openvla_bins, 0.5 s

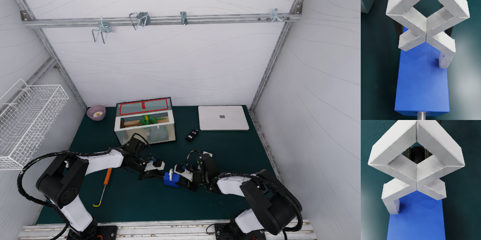R -8 285 827, -82 25 52, 20 -73 66, 36. L -99 269 838, 79 51 34, -19 73 -66, 16. Camera 856, -2 -67 -74

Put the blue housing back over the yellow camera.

128 128 128 128 128 128 70 131 129 128 128 128 128 0
